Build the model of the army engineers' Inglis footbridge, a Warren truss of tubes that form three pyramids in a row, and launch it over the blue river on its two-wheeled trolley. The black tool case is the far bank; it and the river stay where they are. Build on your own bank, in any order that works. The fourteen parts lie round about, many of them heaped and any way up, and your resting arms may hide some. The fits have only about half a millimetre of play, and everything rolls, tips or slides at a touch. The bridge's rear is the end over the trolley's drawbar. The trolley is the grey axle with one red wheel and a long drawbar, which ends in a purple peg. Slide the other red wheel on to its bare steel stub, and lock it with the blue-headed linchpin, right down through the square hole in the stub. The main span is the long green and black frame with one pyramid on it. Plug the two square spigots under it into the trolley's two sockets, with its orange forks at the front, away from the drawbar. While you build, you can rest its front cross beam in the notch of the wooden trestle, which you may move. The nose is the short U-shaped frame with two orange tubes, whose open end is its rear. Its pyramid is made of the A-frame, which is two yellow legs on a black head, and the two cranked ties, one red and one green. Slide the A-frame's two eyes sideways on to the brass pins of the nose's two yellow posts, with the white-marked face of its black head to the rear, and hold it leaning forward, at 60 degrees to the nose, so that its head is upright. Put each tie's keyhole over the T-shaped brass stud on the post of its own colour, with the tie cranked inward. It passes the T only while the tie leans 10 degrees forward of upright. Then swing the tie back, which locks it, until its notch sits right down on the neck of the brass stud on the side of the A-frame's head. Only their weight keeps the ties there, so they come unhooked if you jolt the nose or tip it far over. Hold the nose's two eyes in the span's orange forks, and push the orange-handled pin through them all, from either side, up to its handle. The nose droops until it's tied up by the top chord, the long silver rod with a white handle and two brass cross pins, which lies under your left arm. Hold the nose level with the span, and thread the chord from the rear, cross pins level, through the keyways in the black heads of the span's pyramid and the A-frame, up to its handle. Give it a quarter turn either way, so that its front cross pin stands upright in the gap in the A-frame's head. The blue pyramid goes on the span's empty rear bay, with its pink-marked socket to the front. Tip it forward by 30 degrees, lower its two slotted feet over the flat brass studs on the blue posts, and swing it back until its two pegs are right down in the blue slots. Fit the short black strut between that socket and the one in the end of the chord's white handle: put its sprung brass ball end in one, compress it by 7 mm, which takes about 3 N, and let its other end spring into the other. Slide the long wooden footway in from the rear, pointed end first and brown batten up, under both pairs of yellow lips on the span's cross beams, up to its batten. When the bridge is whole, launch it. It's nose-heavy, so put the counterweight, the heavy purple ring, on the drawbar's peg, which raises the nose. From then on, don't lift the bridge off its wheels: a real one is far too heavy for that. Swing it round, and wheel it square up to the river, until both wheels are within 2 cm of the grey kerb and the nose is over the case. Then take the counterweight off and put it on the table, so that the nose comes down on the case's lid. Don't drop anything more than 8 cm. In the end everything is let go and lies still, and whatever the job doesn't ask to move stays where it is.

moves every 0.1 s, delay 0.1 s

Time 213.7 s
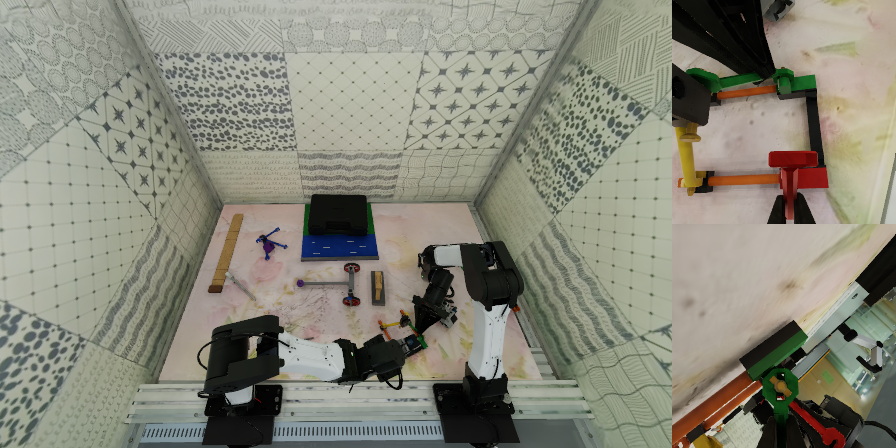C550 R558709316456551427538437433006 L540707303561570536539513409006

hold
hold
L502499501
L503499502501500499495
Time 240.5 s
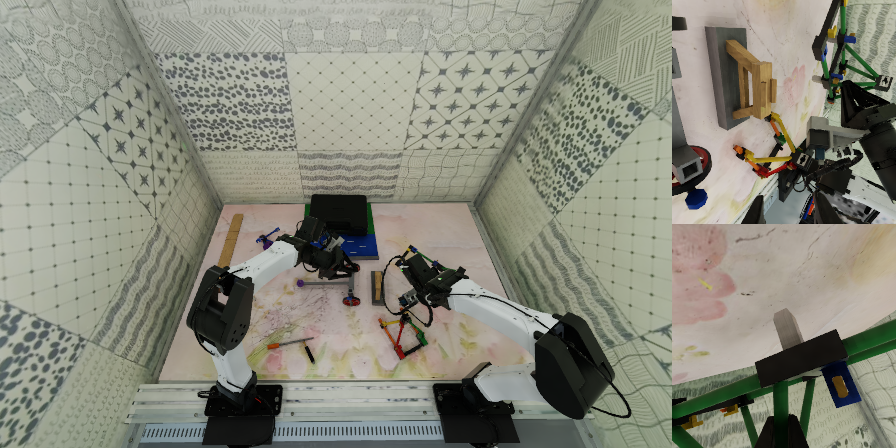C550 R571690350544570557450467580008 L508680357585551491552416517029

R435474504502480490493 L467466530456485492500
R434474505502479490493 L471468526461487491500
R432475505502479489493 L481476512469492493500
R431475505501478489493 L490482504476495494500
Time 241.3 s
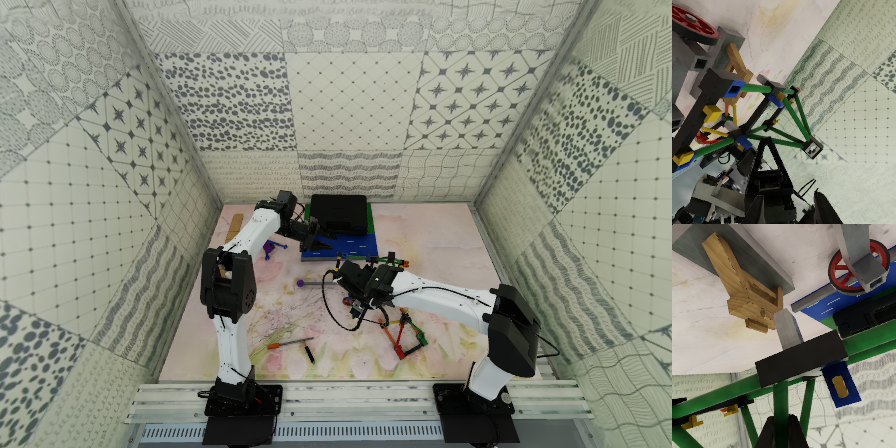C550 R523681351521569569415478548008 L496669370591539489538427557029

R459497502502490492493 L501496497493500498500
R473504502502494494493 L501496497494500498500
R489506502503497495493 L501497498495500498500
R494503503504499497493 L501498499497500499500
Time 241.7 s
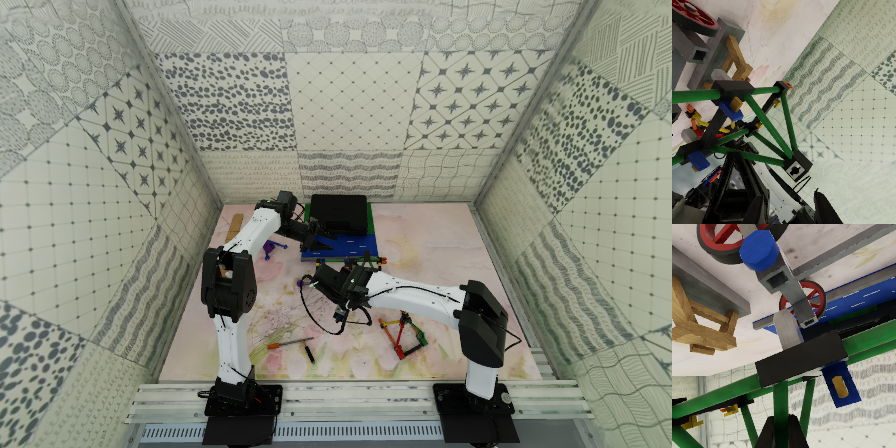C550 R512685351519569569410484541008 L496668369592537487537429560029

R495498503504499499493
R496497502504500499493
R497497502504500498493
R497497501504500498493
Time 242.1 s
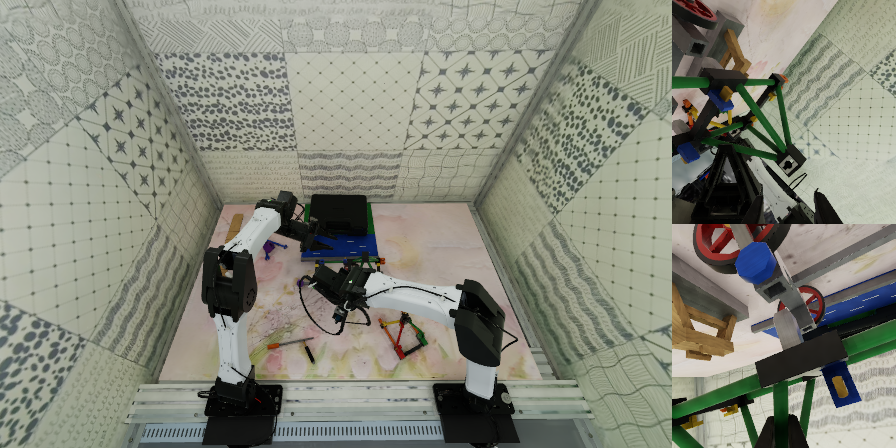C550 R512685352518569570410483540008 L496668369592537486537430561029

R498497501504500498493
R498496501504500498493
R498496502504500499493
R499496502504500499493
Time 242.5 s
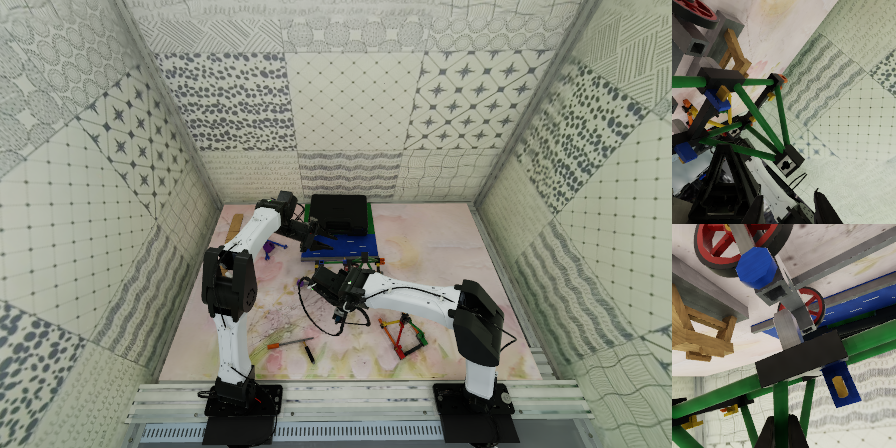C550 R511685351519568570410484540008 L496668369592537486537430561029

R499496503
R500497502
hold
hold
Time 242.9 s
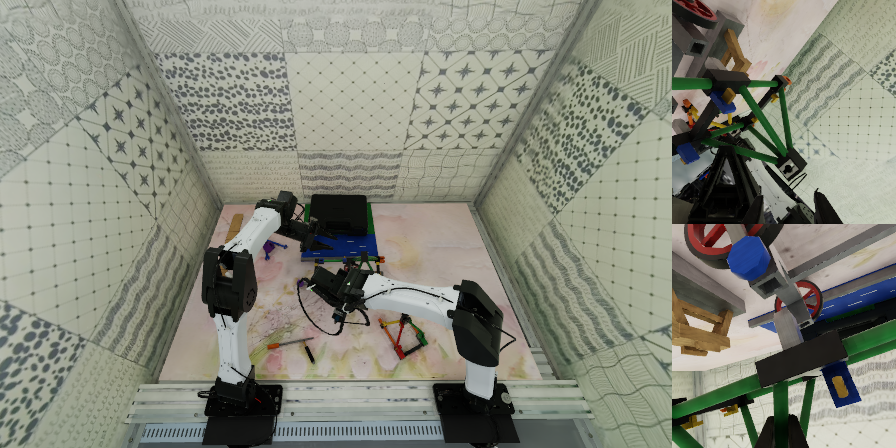C550 R511684352519566572410483539008 L496668369592537486537430561029

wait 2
R501503500
R503506500498500500493
R504508500
R505509500
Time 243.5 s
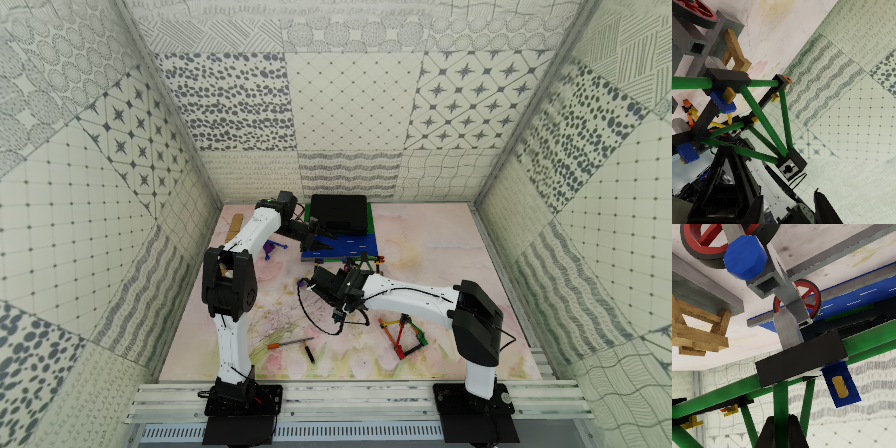C550 R511685352519566573409483539008 L496668369592537486537430561029

R504507501
R503504501
R503502501
R503502501
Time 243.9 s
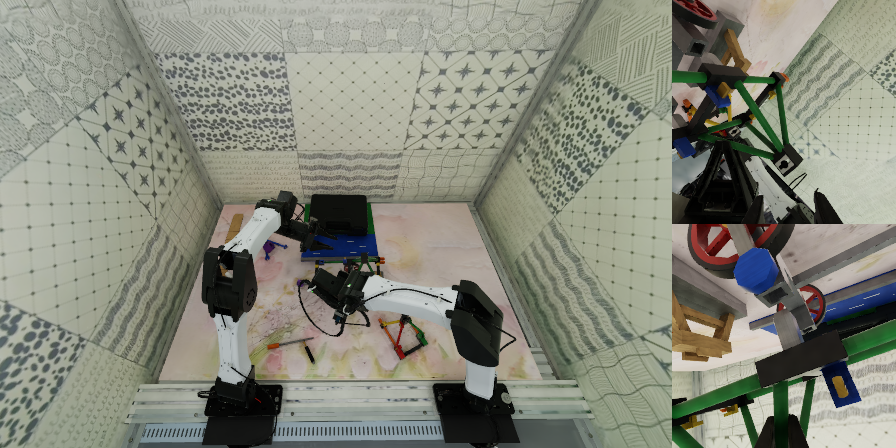C550 R512686352519566573409484539008 L496668369592537486537430561029

R503502501
R503502501
R502502500
R501502499
hold
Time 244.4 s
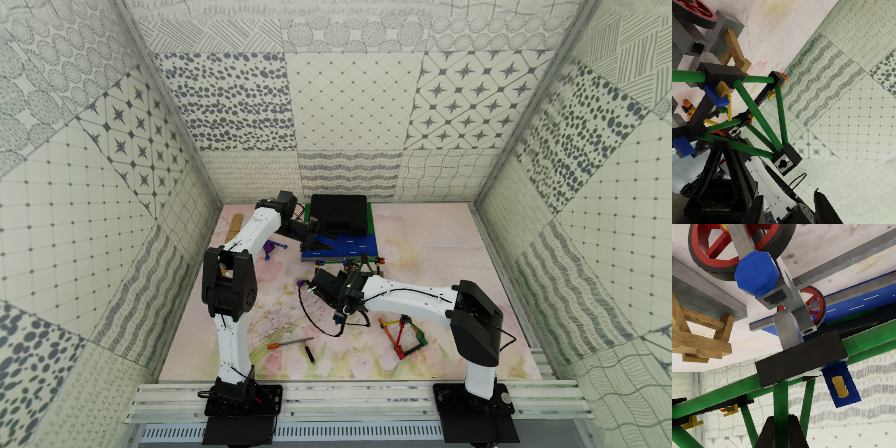C550 R512687352519567572409484539008 L496668369592537486537430561029

hold
hold
R500498500
R500498500
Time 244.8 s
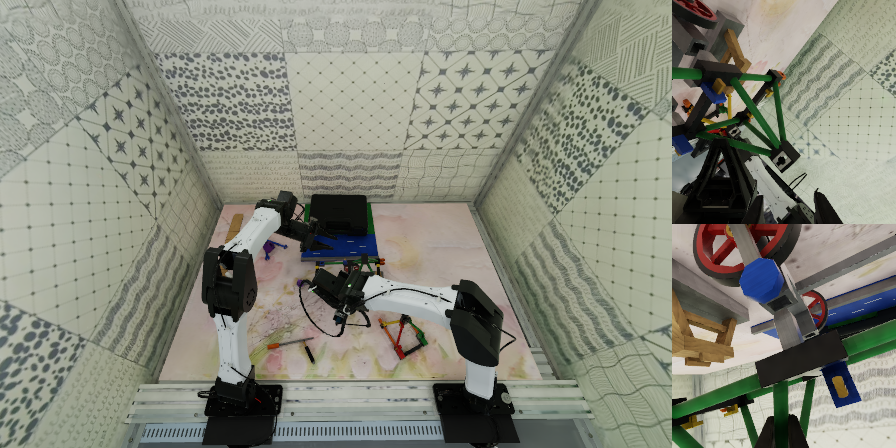C550 R512687352519567571409484539008 L496668369592537486537430561029

R500497500
R500497500
R500498500
R500498500
R500497500
R500498500
R500498500
R500498500
R500498500
R500498500
R500498500
R500498500
R501501500500500501493
R502503500
R502504500
R501504501
R500503501
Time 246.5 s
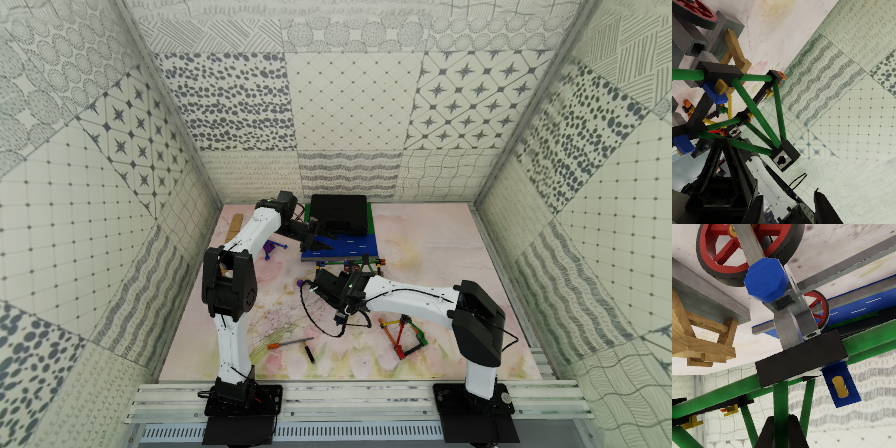C550 R512687351519567572409484539008 L496668369592537486537430561029

R499503501
R500503500
R500503500
R500502500
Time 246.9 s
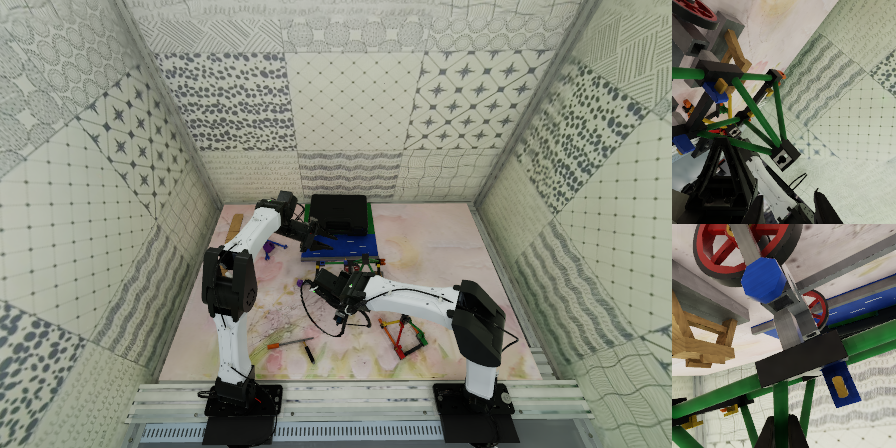C550 R512688352518567572410483539008 L496668369592537486537430561029

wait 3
R500502500499501500493
R500504501
R500505500
R500507500
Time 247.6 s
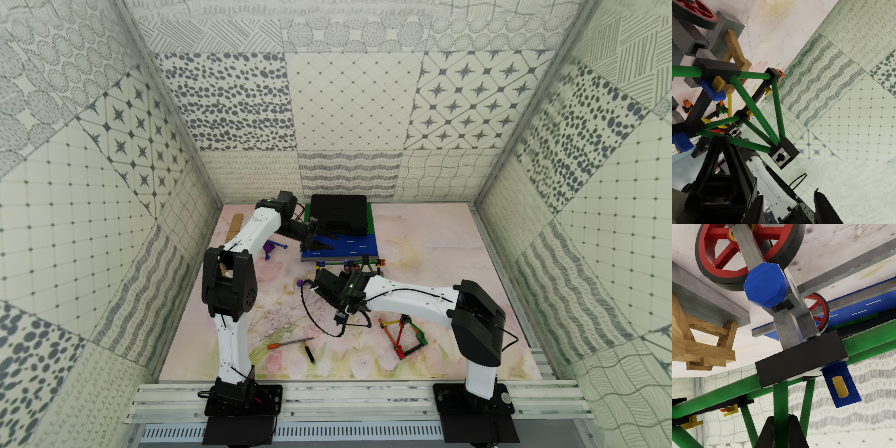C550 R512688352518568571410483539008 L496668369592537486537430561029

R500509499
R501512499
R501513499
R501513500
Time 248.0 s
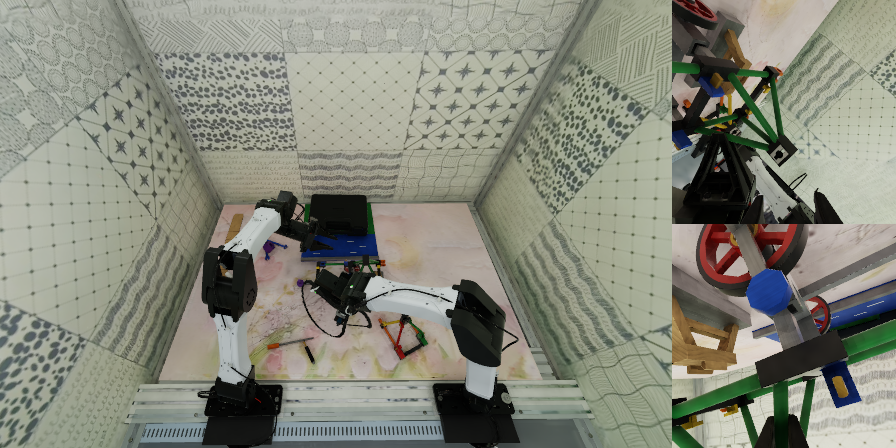C550 R513689352518568571410483539008 L496668369592537486537430561029

R500513500
R500514500
R500515500
R500516500
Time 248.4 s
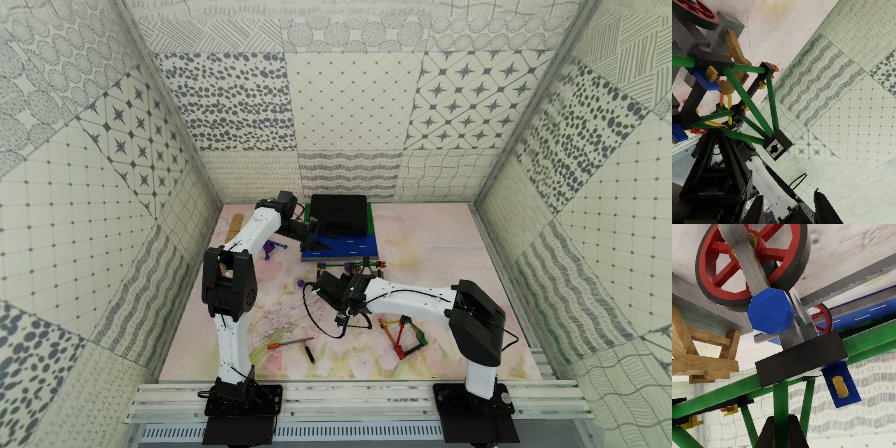C550 R513691352518568571410482539008 L496668369592537486537430561029

R501516500
R500514500
R500511500
R499510500
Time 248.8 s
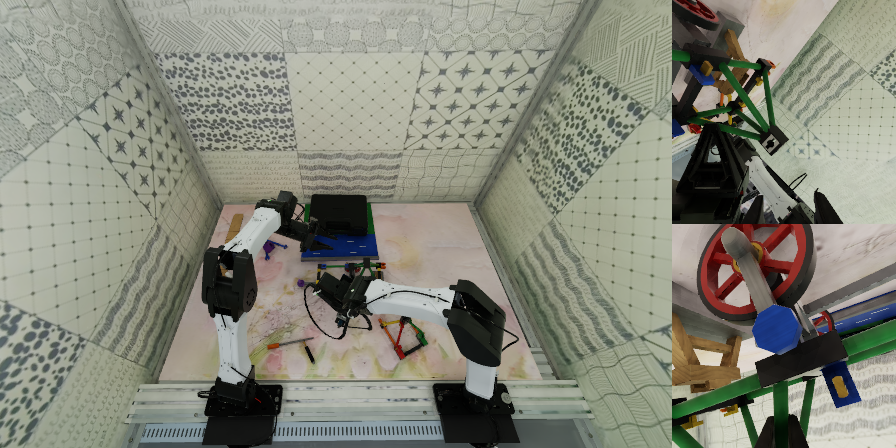C550 R513693352518568571410482539008 L496668369592537486537430561029

R500510499
R500510499
R500510499
R500509499
R501509499498500498493
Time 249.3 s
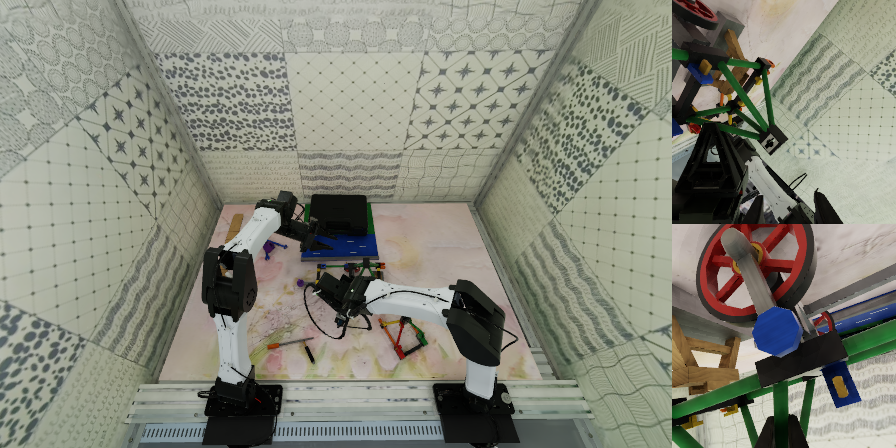C550 R513693352518568571410482540008 L496668369592537486537430561029

R501506499
R501504499
R501504499
R501503499
R501503499
R501503499
R501503499
R501503499
R500500500500500500493
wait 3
R501500500
R502500500500499500493
R502500499
hold
R502500499
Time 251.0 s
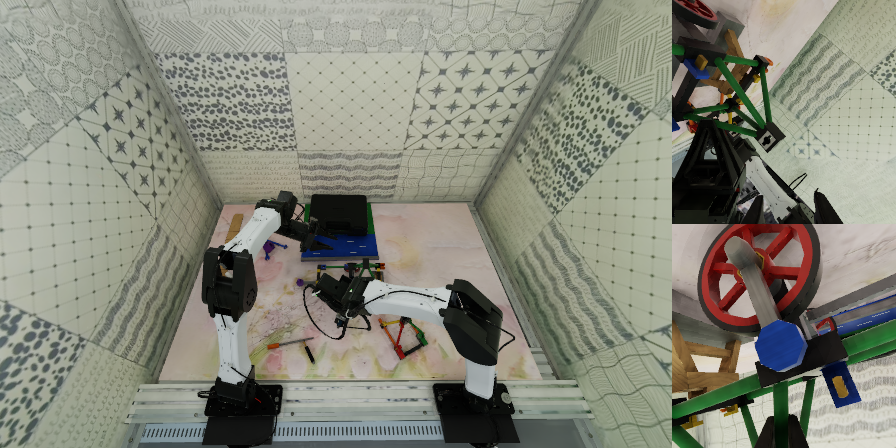C550 R513694352518568571410482540008 L496668369592537486537430561029

R503500499
R503500499
R503500499
R503500499
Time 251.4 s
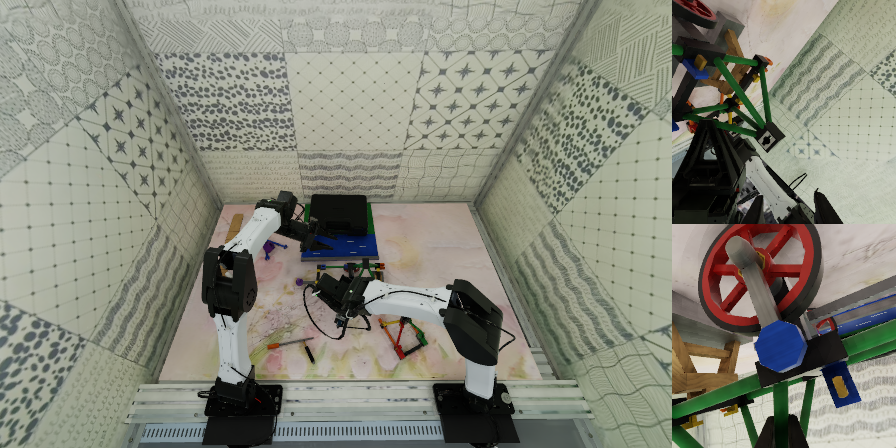C550 R513694352518568572410482539008 L496668369592537486537430561029

R503500499
R503500499
R504500500500499500493
R504500500
R503500500
R503500500
R503500500
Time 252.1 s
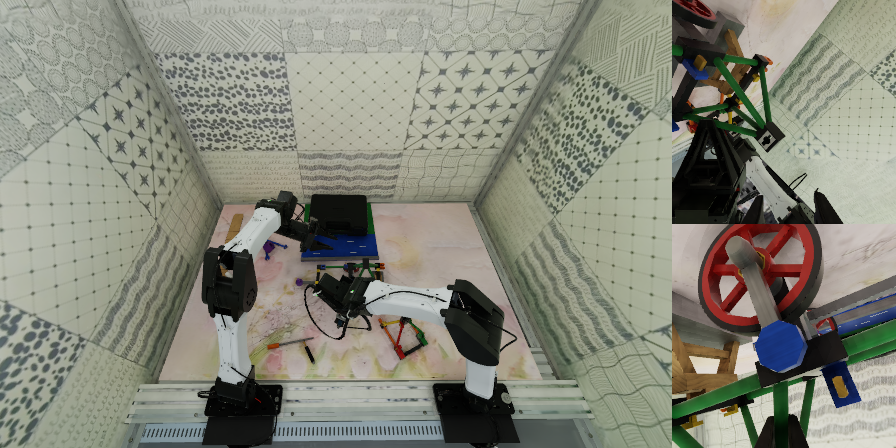C550 R513694352517568572410482539008 L496668369592537486537430561029

R503500499
R503500499
R503500500
R503500500
R504500499
R504500499
R504500499
R503500499
R503500499
R503500499
R503500499
R503500499
R504500499
R504500499
R503500499500500501493
R503500499
R503500500
R503500500
R503499500
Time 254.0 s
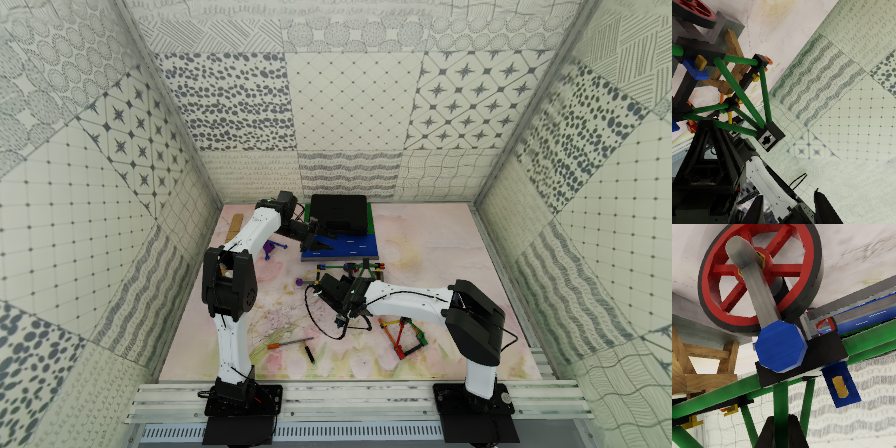C550 R513694352516568572410481539008 L496668369592537486537430561029

R503500499
R503500500
R503500499
R503500499
R503499500
R503500499500500502493
R504501499500500504493
R504502499500500506493
R503502500500500506493
R502502500500500506493
R502502500500499506493
